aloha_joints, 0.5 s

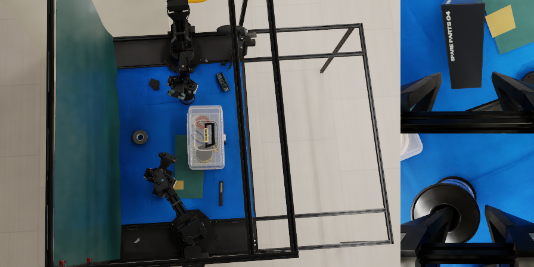R joints 3 -24 58 -9 42 29, 13 -235 75, 10 26 -96, 94 -35 0, 39. L joints 29 -11 31 0 72 55, 132 230 138, -1 4 -100, -89 45 3, 61. Camera -38 548 2556, -1 -22 -98, -100 6 0
[0.500, -0.192, 0.549, 0.003, 1.259, 0.958, 1.00, 0.050, -0.423, 1.007, -0.156, 0.738, 0.501, 0.64]

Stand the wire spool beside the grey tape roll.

[0.494, -0.114, 0.667, -0.007, 1.048, 0.940, 1.00, 0.055, -0.413, 1.016, -0.159, 0.738, 0.517, 0.63]
